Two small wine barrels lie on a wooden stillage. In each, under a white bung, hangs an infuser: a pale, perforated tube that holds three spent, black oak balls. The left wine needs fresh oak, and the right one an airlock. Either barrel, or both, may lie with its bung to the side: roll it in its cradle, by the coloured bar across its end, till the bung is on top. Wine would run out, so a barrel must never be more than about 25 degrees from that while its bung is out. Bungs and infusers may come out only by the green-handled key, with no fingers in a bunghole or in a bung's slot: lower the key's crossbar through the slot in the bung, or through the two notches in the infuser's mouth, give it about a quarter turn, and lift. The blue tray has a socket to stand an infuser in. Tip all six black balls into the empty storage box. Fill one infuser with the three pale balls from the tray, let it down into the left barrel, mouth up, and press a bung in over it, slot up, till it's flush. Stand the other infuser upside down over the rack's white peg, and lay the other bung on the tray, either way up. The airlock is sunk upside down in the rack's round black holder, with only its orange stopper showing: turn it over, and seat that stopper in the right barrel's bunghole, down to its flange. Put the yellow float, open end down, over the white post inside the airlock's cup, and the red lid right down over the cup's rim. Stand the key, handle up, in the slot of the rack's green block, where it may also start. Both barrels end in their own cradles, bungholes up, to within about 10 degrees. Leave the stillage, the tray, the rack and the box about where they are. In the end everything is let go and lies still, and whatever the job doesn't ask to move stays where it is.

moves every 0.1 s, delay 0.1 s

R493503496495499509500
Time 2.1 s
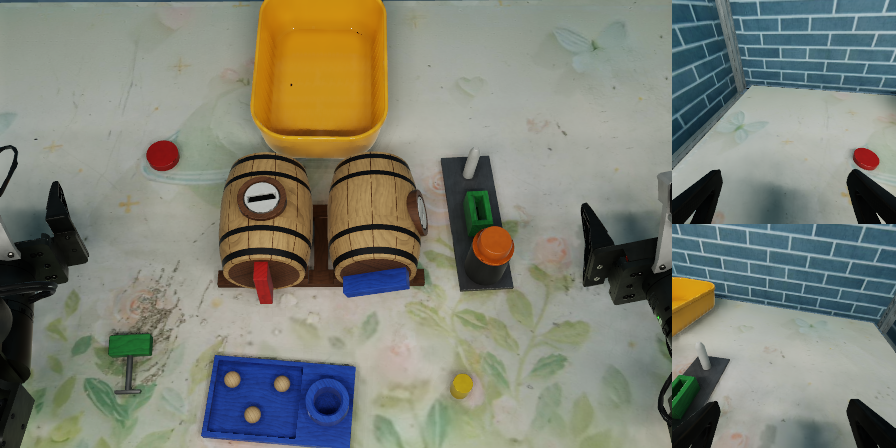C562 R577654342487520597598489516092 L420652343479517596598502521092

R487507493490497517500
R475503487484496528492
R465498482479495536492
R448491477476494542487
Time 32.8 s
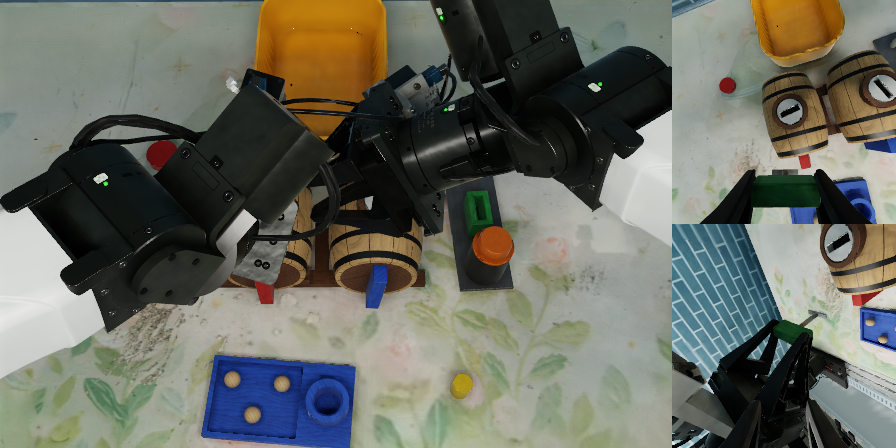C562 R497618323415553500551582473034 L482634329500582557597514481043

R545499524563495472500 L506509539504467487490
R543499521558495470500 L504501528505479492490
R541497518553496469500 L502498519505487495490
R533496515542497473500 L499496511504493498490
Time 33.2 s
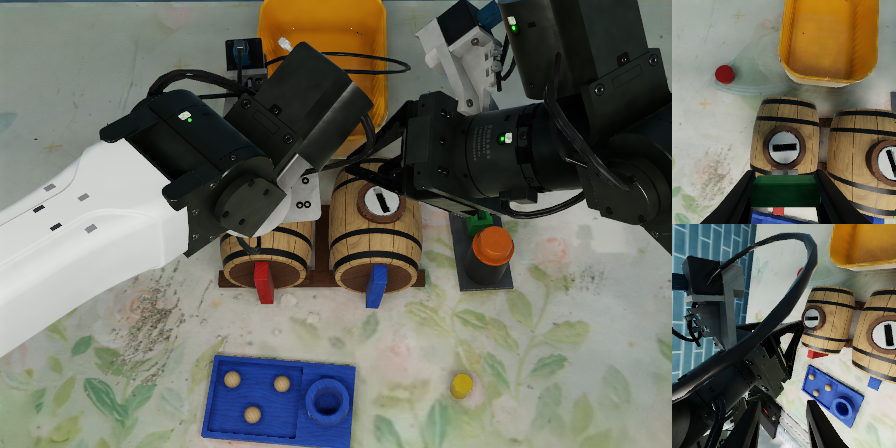C562 R511615327430563534571565527034 L485639340493583556599501512043

R527496512534498478500 L499495508503495500490
R516499507522499484500 L499496508503496501490
R510501504514499490500 L498496507503497501490
R505500505509500494500 L497498505502498502490
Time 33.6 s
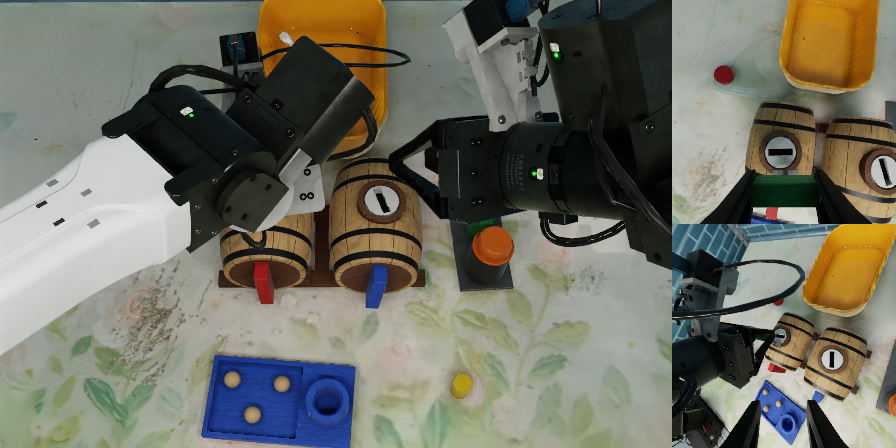C562 R517614328439564547579544543034 L485639340493582557599498515043

R503501505506501496500 L498498505502498502490
R501500504505501498500 L498498505502498502490
R501499504504501499500 L498499504
R500499503503501499500 L498499502
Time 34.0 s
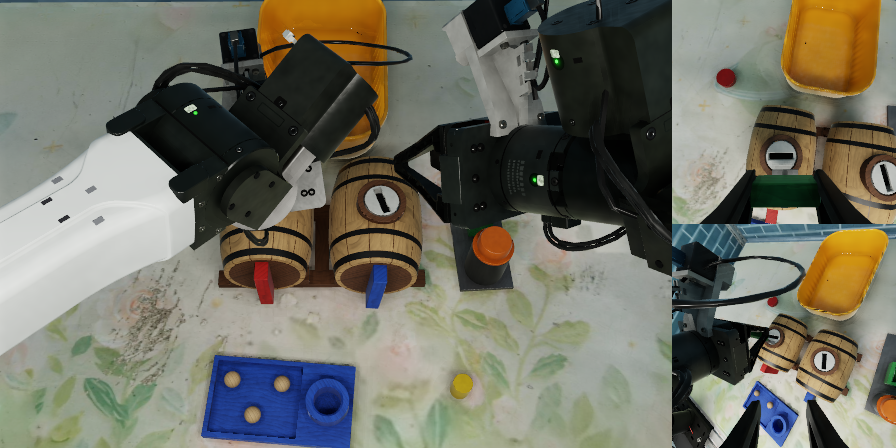C562 R518615328440564548580541544034 L485638341491581558599499516043

R500497503503501499500
R500497502
R500498502
hold
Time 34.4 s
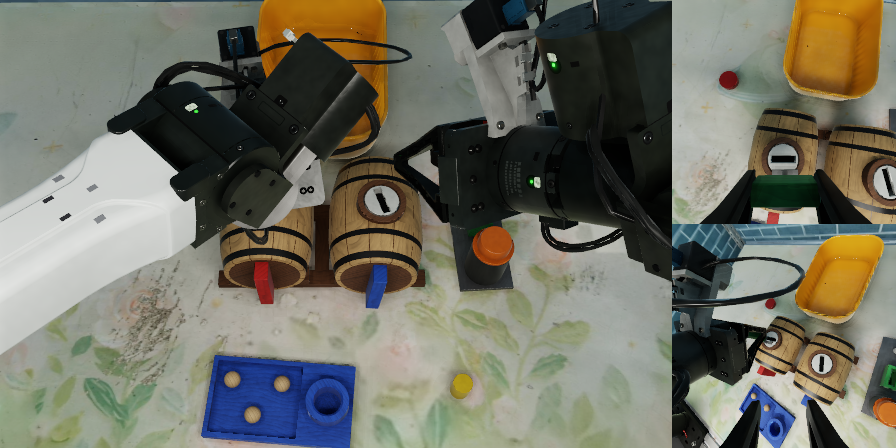C562 R518614329442564550581539545034 L484638342490580559599500517043

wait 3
L501501501
L501501503500501500490
L499502506
L497502508
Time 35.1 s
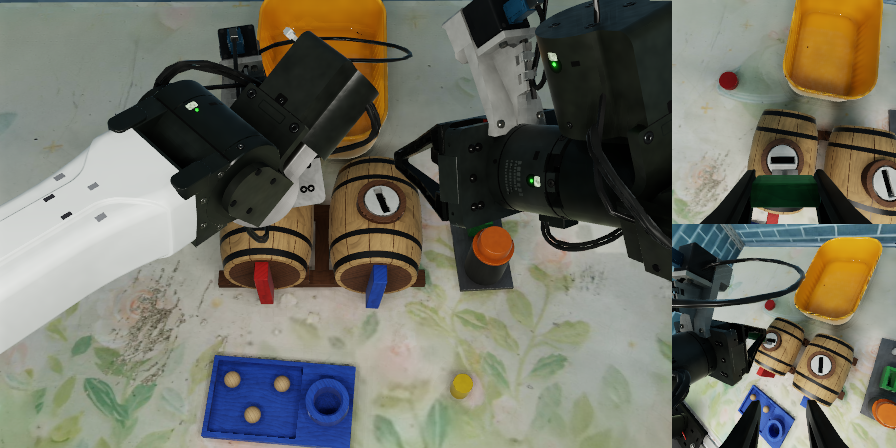C562 R518614329442564551581539545034 L484638343490581558598500517043

L498503507
L500504505
L503505502
L503507500
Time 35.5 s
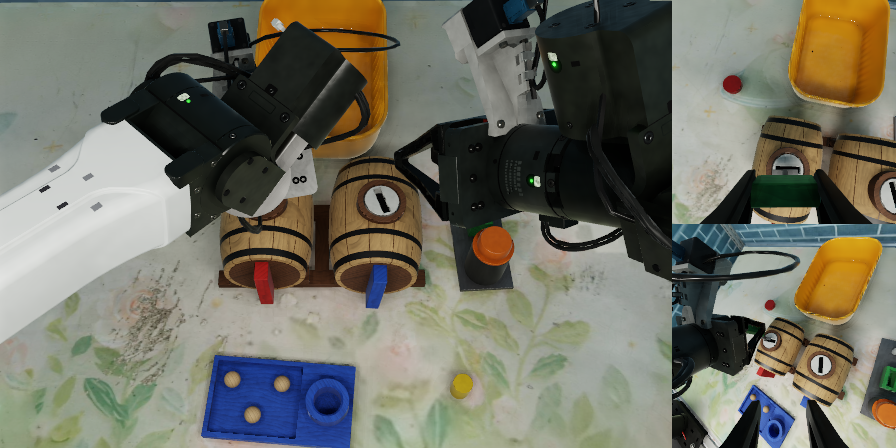C562 R518614329442564551581539545034 L482638345489580559598500519043

L503507499
L502508498
L501508497
L501508497
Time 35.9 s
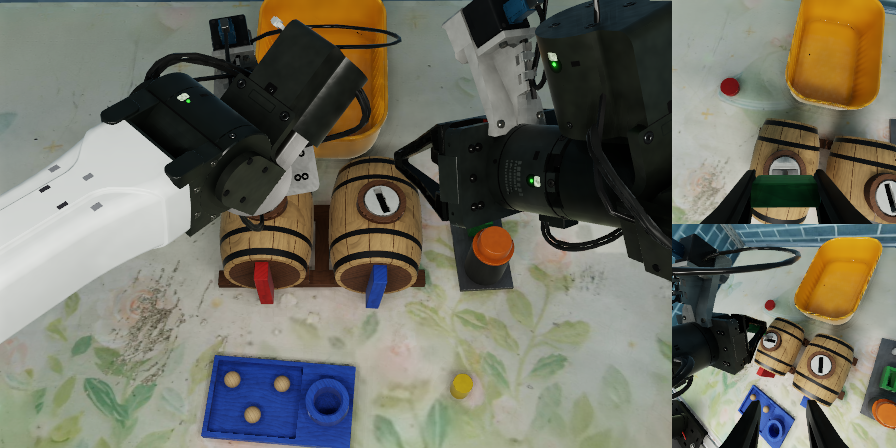C562 R518614329442564551581539545034 L483638345490579560598499518043

L501508497498502501490
L501507497
L502504498
L502503499
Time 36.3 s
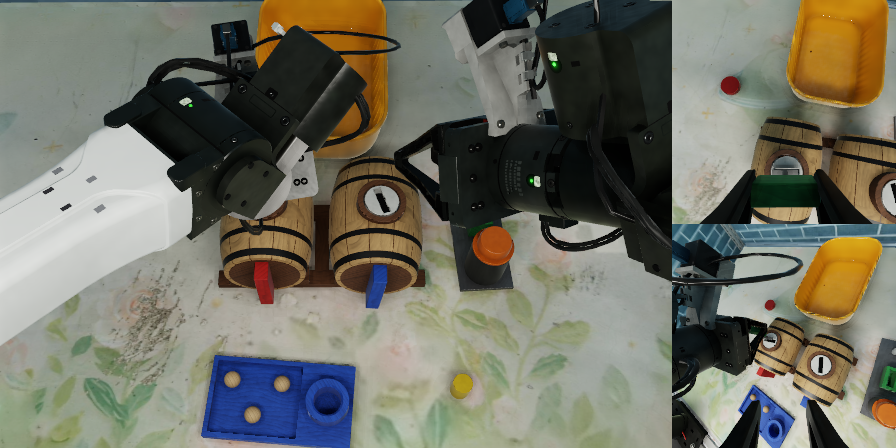C562 R518614329442564551581539545034 L483639345490580559598500517043

L502501499
hold
hold
hold
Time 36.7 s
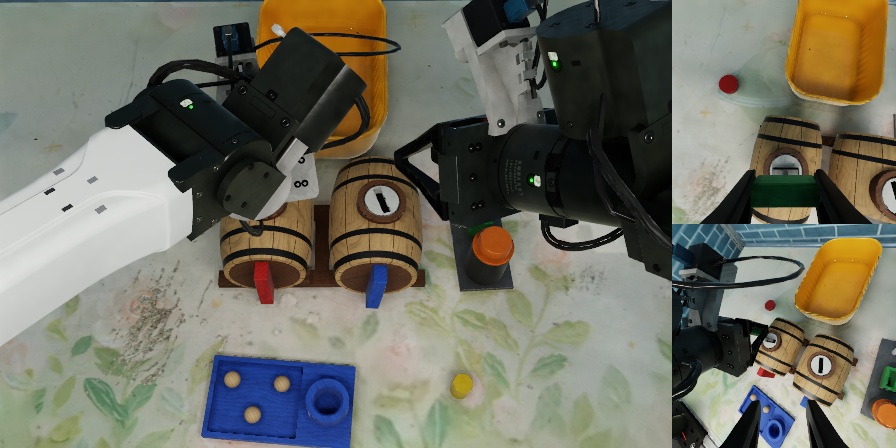C562 R518614329442563551581539545034 L483640345490580559599500517043

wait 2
L501501500
L501501501
L501503501
L501504500
L501504500
L501504500501500499490
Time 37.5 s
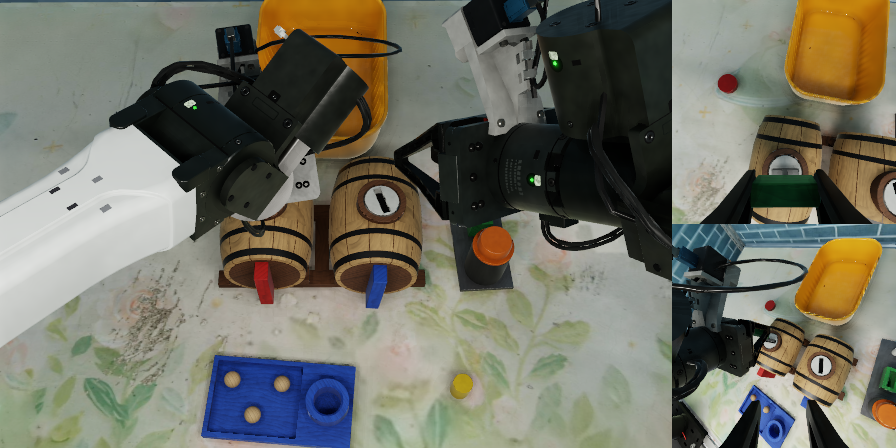C562 R518614329442563551581539545034 L483641345490581558599500517043

L500505501
L501505501
L500505500
L500505500
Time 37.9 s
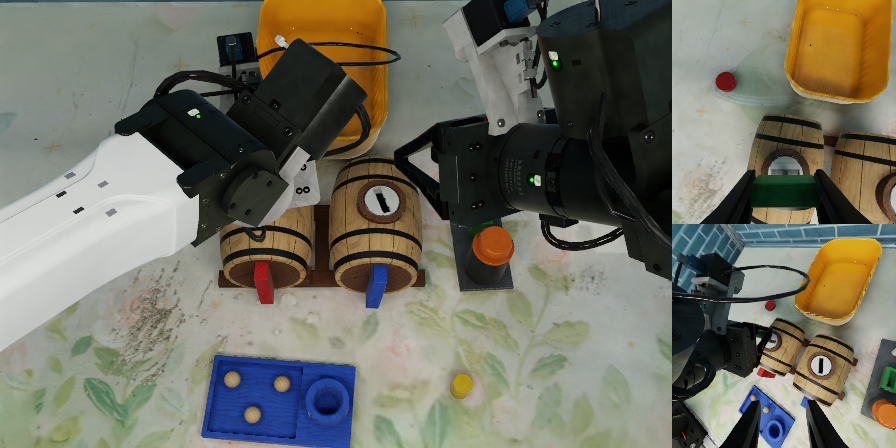C562 R518614329442563551581539545034 L483643345490581558599500517043

L500503500500500500490
L499502499
L500502499
L500502499
L500502499
L499502499
L499502499
L500502499
L500502498
L500502499
L499502499
L499502499
L500502499
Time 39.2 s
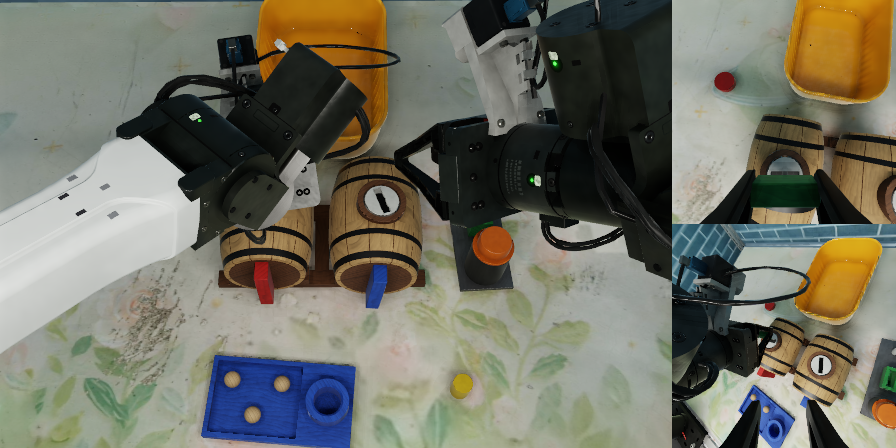C562 R518614329442563551581539545034 L483643345490580559599500517043

hold
hold
R499490503502505509500 L507500502500508500490
R498479507504510517500 L514498504501517499490
R505471499505516530500 L517498503501528499490
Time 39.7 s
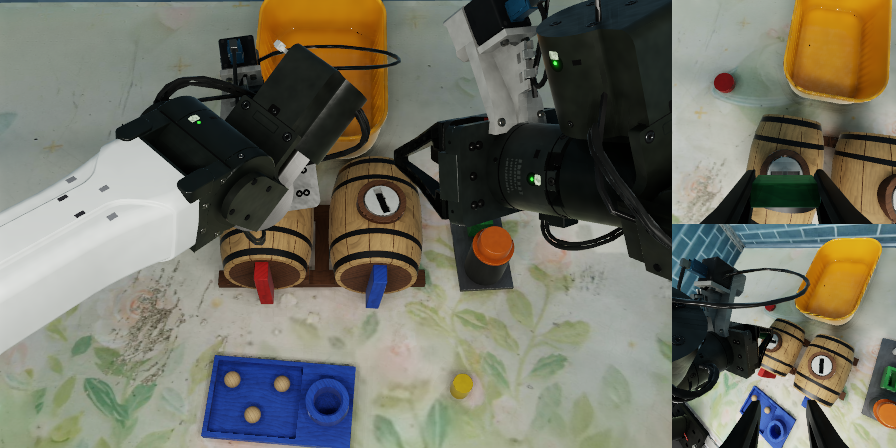C562 R518613329440561553580542542034 L483643345492580560599501512043

R512468490506520539500 L518497502501535499490
R523471475504522548508 L517498499500540498490
R529471467502522555508 L516498497499542498490
R533476461500518560508 L515499495499543498490
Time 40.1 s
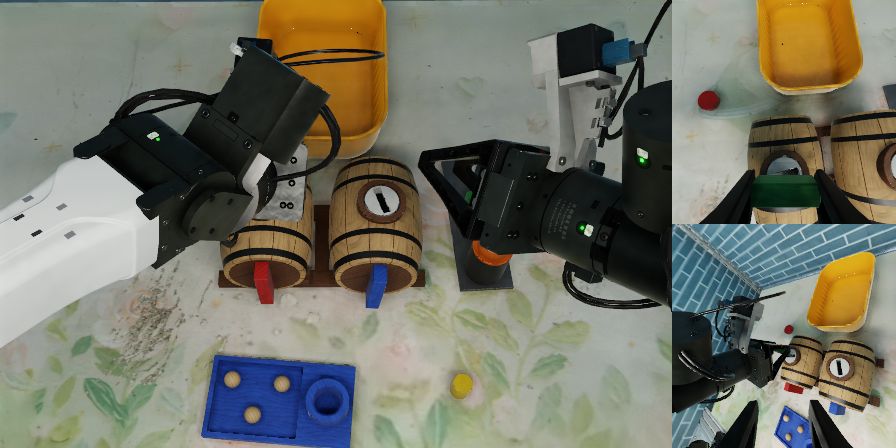C562 R525609321434535567566570528041 L484643345510580560598502481044

R535479460498514563500 L514499492499544499490
R534485462497509561506 L512500490499545499490
R533491462497505558505 L511501488499545500490
R528486466501501552506 L509501486499544500490
